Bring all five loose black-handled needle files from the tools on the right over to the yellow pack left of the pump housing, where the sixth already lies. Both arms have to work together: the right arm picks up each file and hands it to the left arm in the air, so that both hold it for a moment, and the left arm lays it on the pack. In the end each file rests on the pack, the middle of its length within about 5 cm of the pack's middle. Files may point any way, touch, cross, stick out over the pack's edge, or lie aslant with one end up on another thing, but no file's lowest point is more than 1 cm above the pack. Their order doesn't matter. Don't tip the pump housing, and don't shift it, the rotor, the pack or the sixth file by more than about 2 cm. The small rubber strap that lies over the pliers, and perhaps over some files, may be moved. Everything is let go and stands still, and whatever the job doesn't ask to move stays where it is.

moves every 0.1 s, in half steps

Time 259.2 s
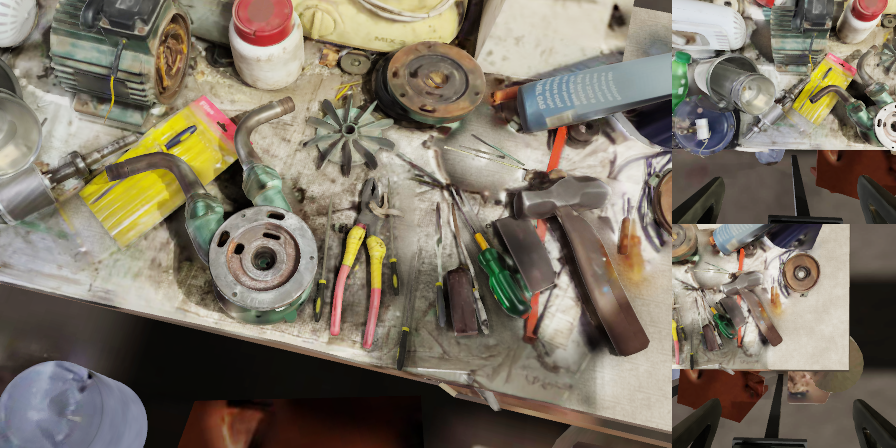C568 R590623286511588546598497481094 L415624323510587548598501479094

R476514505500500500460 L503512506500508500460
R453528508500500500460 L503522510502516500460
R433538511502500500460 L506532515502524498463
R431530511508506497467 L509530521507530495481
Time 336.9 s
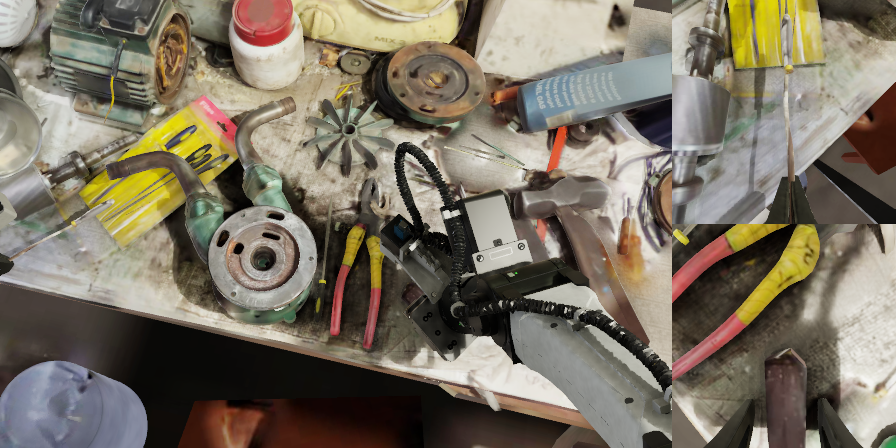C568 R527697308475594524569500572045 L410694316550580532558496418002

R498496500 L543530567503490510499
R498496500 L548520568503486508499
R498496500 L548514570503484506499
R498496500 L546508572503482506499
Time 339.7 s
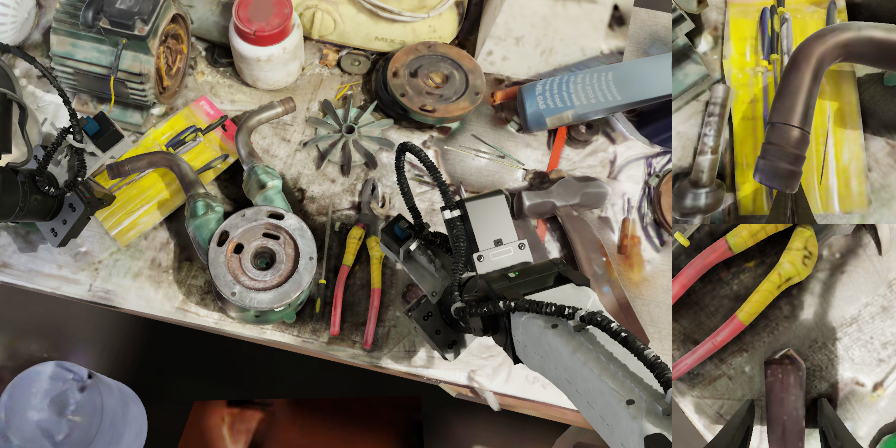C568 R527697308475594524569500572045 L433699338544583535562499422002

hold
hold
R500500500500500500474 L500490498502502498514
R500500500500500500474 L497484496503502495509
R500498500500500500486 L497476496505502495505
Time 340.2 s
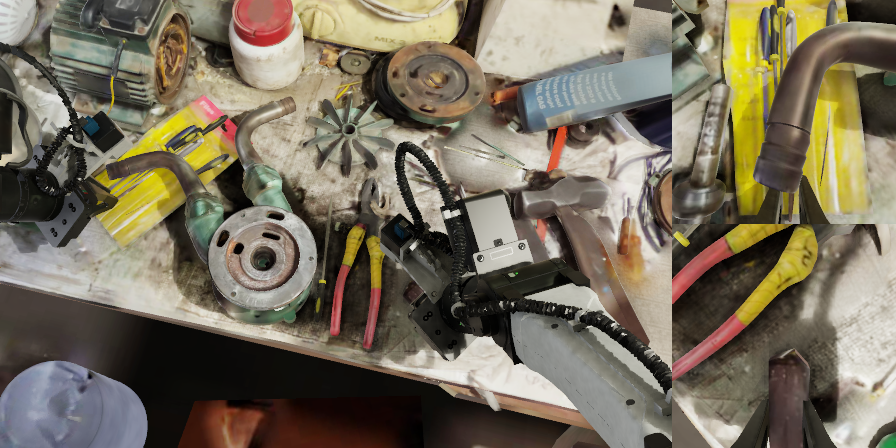C568 R527697308475594524569500572023 L433699338544583535562499422011

R500494500 L499470494505502493500
R504490501500512500500 L497462492507502491500
R510488503500526500500 L496458488507502489500
R517490504498540500506 L498460484505504489500
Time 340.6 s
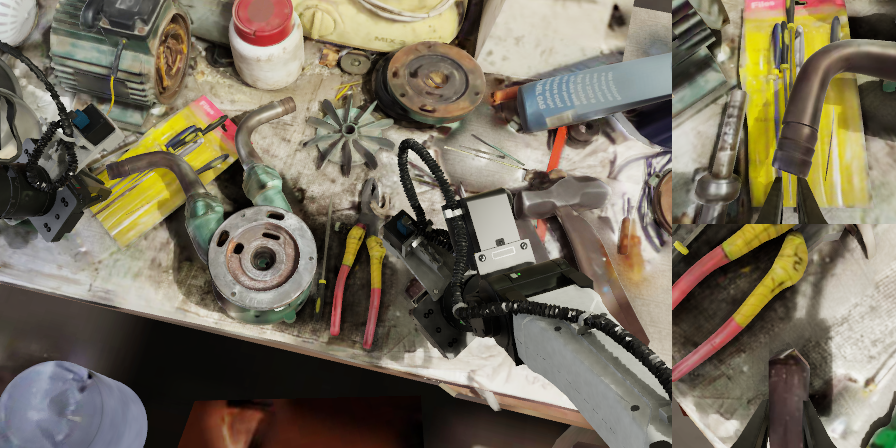C568 R528695309476593527573499569023 L432696340545580539564502423011

R521496503498548500500 L499466478503506490500
R522504501496554501500 L500470474501506490500
R524508501496556501500 L500470472501506490500
R525506503498556502500 L502476471499506492500
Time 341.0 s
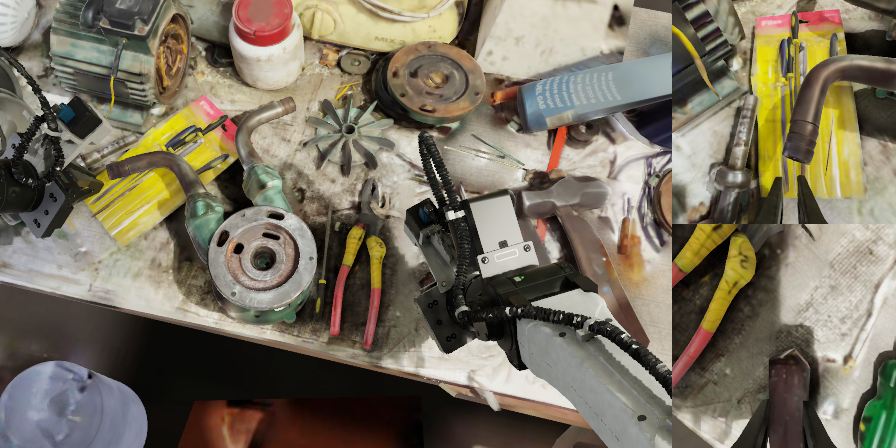C568 R532695309483594530586499551023 L431692340547578542564502423011

R523504505500556502500 L504484471497508492500
R521502507502558502500 L506494471495508495500
R522502511502558502500 L506496473495506495500
R519506509502552502500 L507494475495506495500
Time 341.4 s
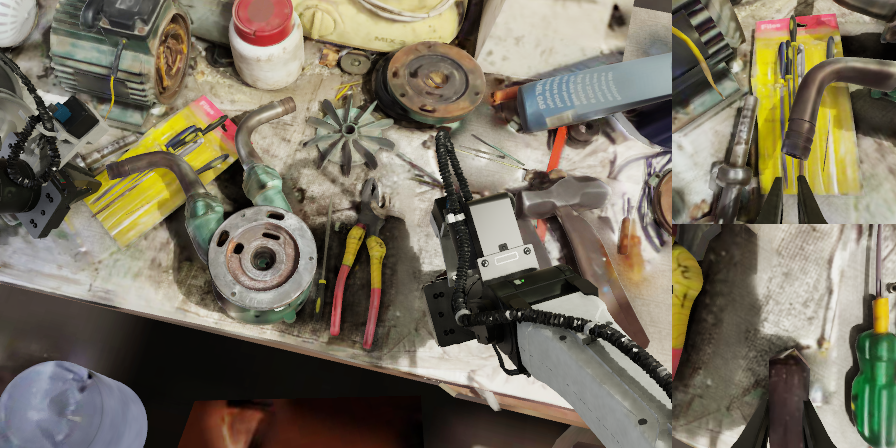C568 R535695310491594532596499528023 L431691339548577541564502423010

R517510510502548502500 L507494475497506494500
R515512508502542500500 L505496479497506496500
R511514507502530500500 L504500483
R505516505502520500500 L502506486
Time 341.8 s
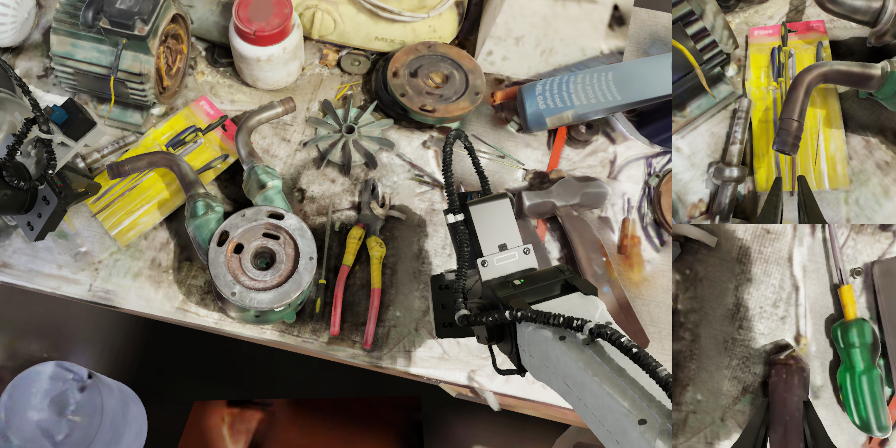C568 R538695310496594534599499512023 L431689338550577540562501421010

R503516506502512500500 L500508488
R501516504502510500500 L499504494
R501516504502508500500
R500518502500506498500
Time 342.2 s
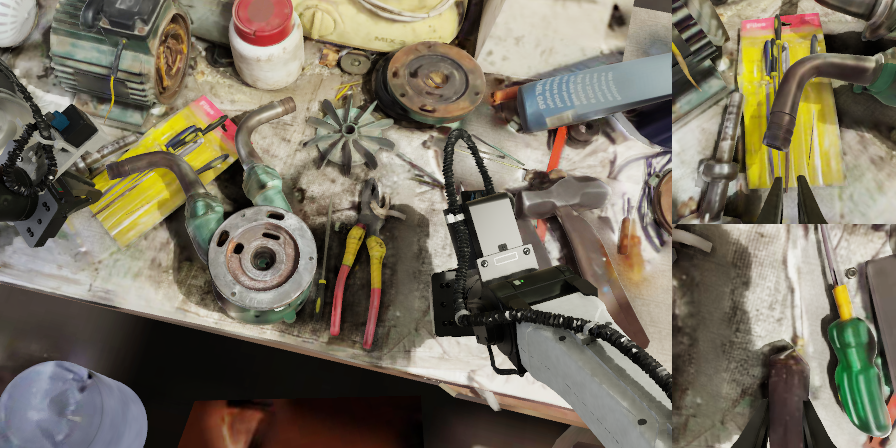C568 R538695310497594534599499510023 L431690336551577538561499421010

R500516502
R500516502
R502516500
R502516498
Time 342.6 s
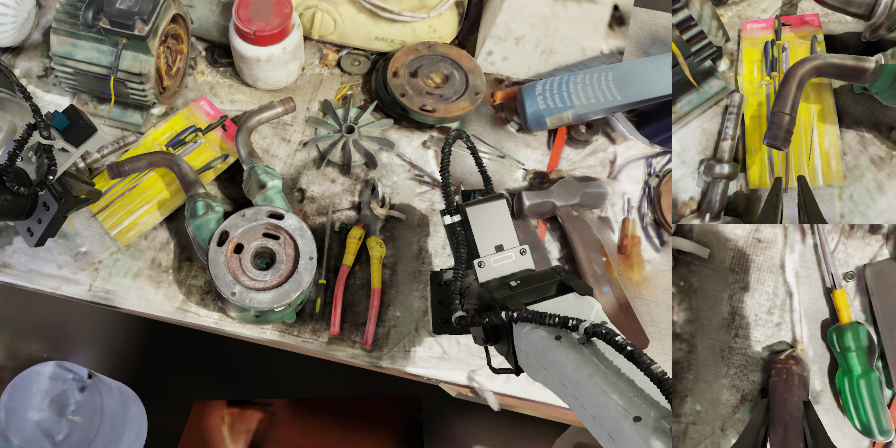C568 R538695311498594535600499508023 L431690336551577539561499421010

R501512496
R500506498
hold
hold
hold
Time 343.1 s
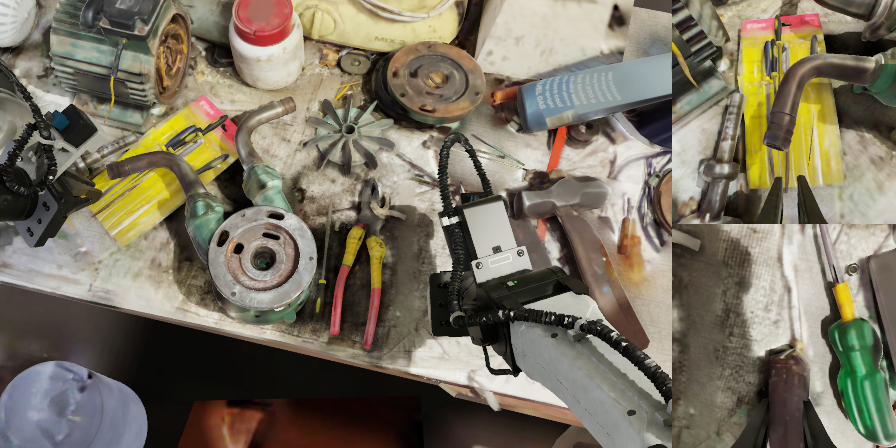C568 R538697311499594534600499508023 L431690336551577539561499421010

R500500500500500500514
R500500500500500500508
hold
hold
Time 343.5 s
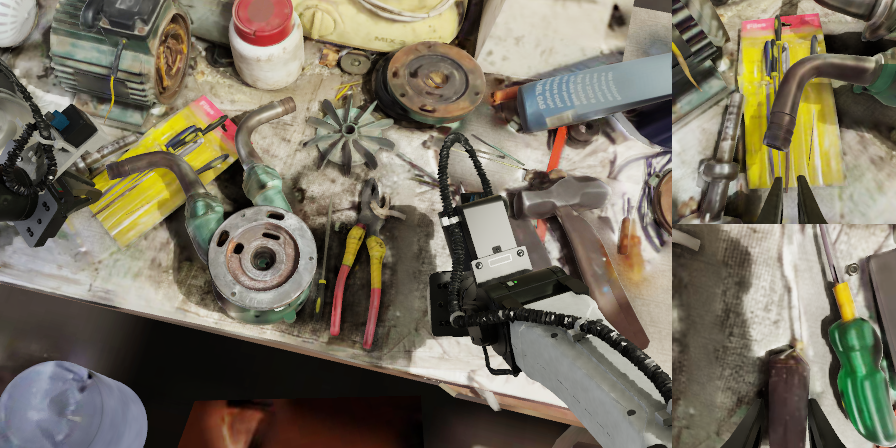C568 R538697311499594534600499508031 L431690336551577539561499421010

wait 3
R499474496504500501500
R499450490506502501500
R474436483518506500500
R450426476528510500500
